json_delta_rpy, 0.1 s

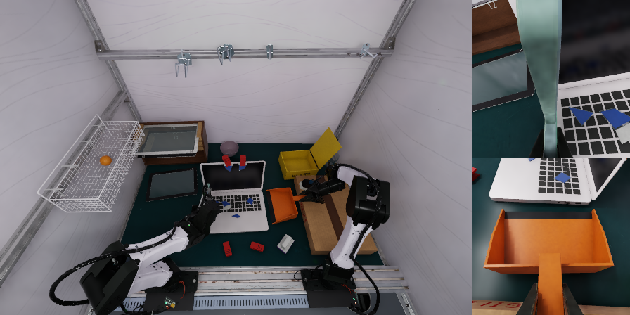R 324 -261 74, 0 76 -65, 100 4 4, 21. L 294 191 107, 86 10 -49, -3 -97 -24, 11. Camera -134 52 890, 66 0 -75, -1 -100 0

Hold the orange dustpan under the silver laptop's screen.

{"right": {"position": {"x": -0.1, "y": 2.0, "z": -1.7}, "rotation": {"roll": -0.1, "pitch": 0.1, "yaw": 0.2}, "grip": 0.00}, "left": {"position": {"x": 0.0, "y": 0.3, "z": 0.0}, "grip": 0.00}}
